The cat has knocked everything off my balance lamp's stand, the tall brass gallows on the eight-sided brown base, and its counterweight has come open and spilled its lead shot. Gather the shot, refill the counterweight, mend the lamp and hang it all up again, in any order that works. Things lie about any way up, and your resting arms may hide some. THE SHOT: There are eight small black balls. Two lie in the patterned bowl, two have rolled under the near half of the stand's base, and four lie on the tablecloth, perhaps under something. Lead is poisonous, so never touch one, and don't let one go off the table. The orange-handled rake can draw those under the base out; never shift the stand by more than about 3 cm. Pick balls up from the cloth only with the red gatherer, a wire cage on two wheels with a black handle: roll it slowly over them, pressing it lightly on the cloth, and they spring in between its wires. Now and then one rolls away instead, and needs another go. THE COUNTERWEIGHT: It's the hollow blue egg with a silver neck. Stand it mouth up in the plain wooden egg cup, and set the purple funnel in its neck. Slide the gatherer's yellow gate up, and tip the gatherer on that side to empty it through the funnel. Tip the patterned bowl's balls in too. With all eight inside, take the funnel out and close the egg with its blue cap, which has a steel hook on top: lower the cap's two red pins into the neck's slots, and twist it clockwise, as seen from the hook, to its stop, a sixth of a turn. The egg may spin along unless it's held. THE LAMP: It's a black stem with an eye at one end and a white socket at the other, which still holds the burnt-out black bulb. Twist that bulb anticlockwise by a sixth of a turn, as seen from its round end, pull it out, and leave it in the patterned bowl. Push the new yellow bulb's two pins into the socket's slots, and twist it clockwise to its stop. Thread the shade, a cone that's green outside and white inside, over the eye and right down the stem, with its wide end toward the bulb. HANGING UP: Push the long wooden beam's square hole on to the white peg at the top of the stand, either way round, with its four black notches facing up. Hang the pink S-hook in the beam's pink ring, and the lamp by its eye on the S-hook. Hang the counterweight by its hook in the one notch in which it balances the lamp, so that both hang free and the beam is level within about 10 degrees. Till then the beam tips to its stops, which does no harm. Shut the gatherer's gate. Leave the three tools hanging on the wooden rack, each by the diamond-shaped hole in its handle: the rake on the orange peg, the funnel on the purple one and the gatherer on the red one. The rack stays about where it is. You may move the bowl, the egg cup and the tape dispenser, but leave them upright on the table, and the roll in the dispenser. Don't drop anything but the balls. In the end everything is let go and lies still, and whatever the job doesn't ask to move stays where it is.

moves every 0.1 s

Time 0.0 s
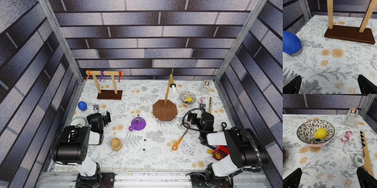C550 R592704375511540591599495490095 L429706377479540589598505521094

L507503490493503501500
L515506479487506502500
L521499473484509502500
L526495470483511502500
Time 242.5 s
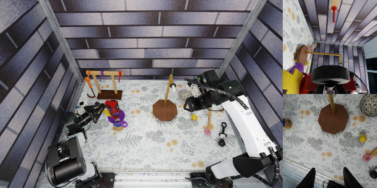C550 R558651348473591531594518530048 L447667365572500569494400506016

R459501483495490512494 L509477498506500518490
R444496485494487515494 L510471500507501520490
R432490496494486515484 L511480503503505518490
R424489506493486514487 L510489505499507515490
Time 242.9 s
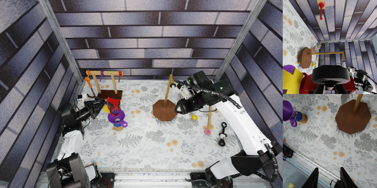C550 R542650345460589521586529541035 L449656365573507568512401497016

R420493513493487513482 L512491502498509514490
R420497513492487511488 L515489497499511513490
R422504509492488510483 L521486490500513513490
R423509506492487510489 L525484484501515513490
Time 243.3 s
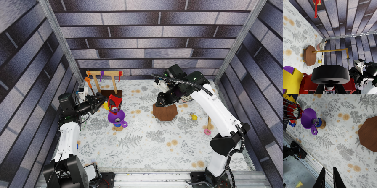C550 R516650351449586510577540551012 L453651366577517562526404494016

R432517501493487509491 L530483475503518512490
R438520501494487509500 L533483469504520512490
R457523500495490507500 L539484458507523513490
R470524500497491506500 L545483450510525514490
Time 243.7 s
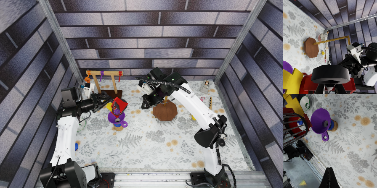C550 R500658353445583499569547556002 L462645359583526549538409483016

R486522498498494504500 L550491443515529515490
R495521496498496502500 L552497438519531515490
R497510495500497503500 L550512440522531514490
R497495496502497505500 L548524445525531512490
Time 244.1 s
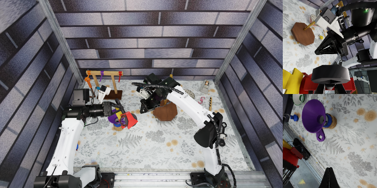C550 R498669352447585493569548554002 L479646342591532526541420456016

R497484497504497507500 L544539455528528510490
R497482496504497507500 L541548465531526508490
R498485495503497506500 L536546477535521504490
R499488495502497505500 L533540486538519501490
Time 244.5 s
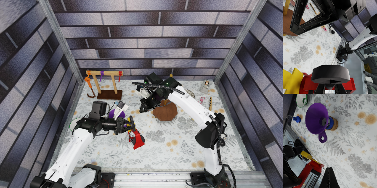C550 R498666352444583495567548556002 L492665328592537507531436430016

R499491496501498503500 L529532495540515498490
R499495497 L527524501542513496490
L524514510544511494490
L522506516545510493490
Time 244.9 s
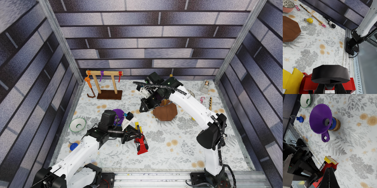C550 R498664352443582495565550557002 L499678326593536506520461410016

L518493525544508494490
L515485529541507495490
L511481526533505496490
L508482522524503497490
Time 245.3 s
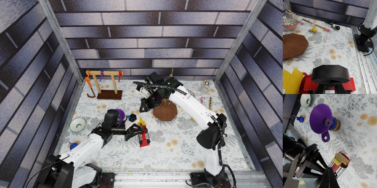C550 R498664352443582495565550557002 L502681333594532510515488402016

L506480515517502496490
L505480510513502496490
L505482507510502497490
L504484505509502497490
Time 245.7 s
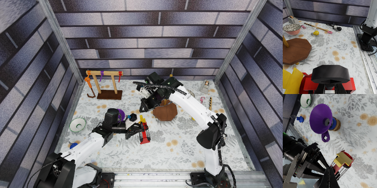C550 R498664352443582495565550557002 L503679334594531512514494401016

L504485505508502497490
L504485505507502497490
L504487504506502498490
L503490502504502498490
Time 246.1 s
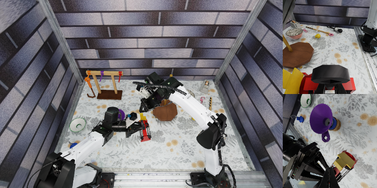C550 R497664352443582494565550557002 L504676336595528513513500401016

L501496499
L500500498
L500501497
L500501498
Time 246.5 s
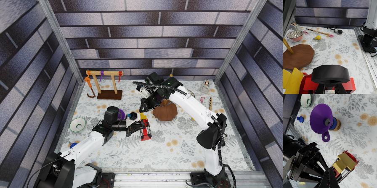C550 R497664352443582494565550557002 L504675336595527512512501401016

L500501498
hold
hold
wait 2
R503504502501501501500
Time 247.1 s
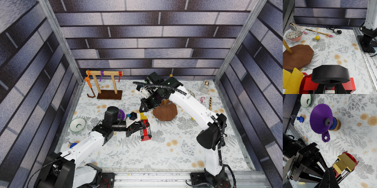C550 R498664351443582494565550557002 L504675336596527511512501401016

R505508503502503502500
R505512504503502502500
R502510507504502502500
R499510510504501503500
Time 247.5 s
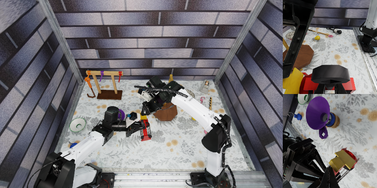C550 R500668349443582494566550557002 L504675336596527511512501401016

R499513511503501502500
R500515510503501501500
R499515509
R500510509503500502500
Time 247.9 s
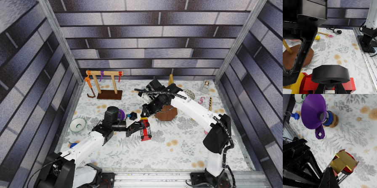C550 R500674349443582494566550557002 L504675336596527511512501401016

R500508509503500502500
R500507509503500502500
R501508509503500502500
R501506509
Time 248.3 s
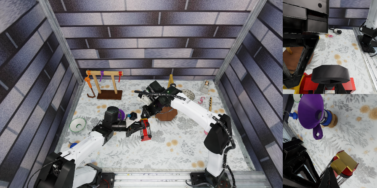C550 R500676349443582494566550557002 L504675336596527511512501401016

R502506509502501501500
R502506509
R503507508
R504506508
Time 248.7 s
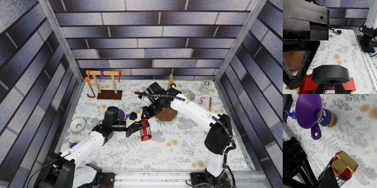C550 R500678349443582495565550557002 L504676336595527511512500401016

R503503508
R503502509
R503502509
R503503509
R503502509
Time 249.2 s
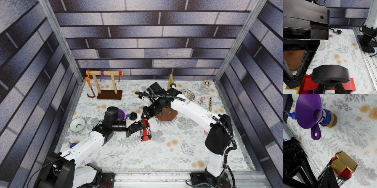C550 R500678349442581495565550557002 L504676336595528511512500401016

R503503508
R502503505
R501503503
R501504502
